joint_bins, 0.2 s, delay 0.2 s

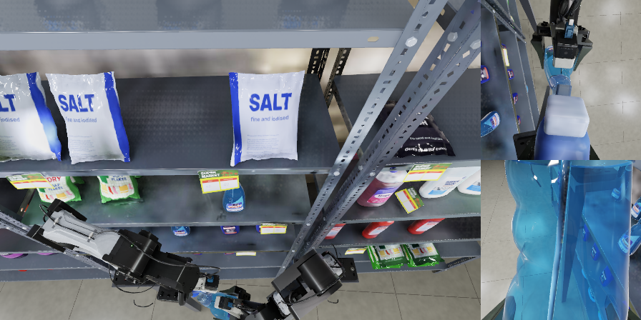R joints 122 118 25 59 41 23, -99 51 360, 21 88 -43, 97 -23 2, 76. L joints -111 61 66 -76 1 -13, -76 115 575, -13 -30 -94, -98 15 8, 31. Camera -192 -24 1358, 55 0 -83, -2 -100 -1

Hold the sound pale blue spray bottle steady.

127 127 128 128 127 127 98 128 128 123 133 128 129 0
